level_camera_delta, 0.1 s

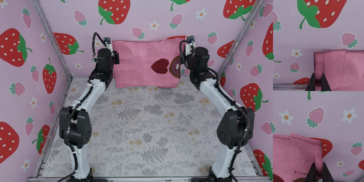R 270 518 727, -4 3 100, 97 -22 4, 12. L -140 533 729, 0 6 100, 100 1 0, 11. Camera 909, 0 77 63, 100 0 0

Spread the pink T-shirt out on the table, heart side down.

R498476504508498499488 L494470504512501500489
